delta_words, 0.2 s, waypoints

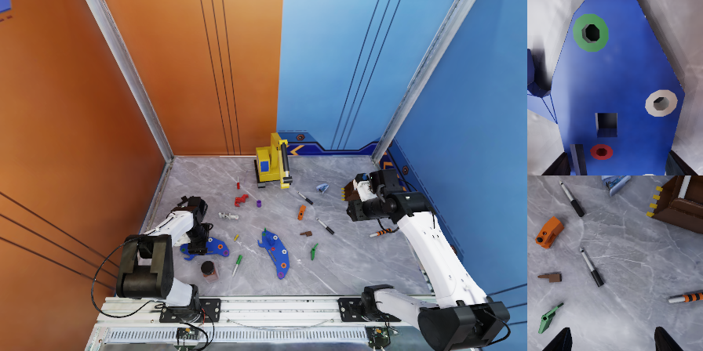R 328 657 398, -6 88 47, 99 0 14, 61. L -247 853 355, 1 100 2, -7 -1 100, 70. Camera 874, 0 76 65, 100 0 0

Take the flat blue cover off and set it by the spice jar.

R right 0 close 1 L right 1 down 5 near 4 tipnear 1 close 41
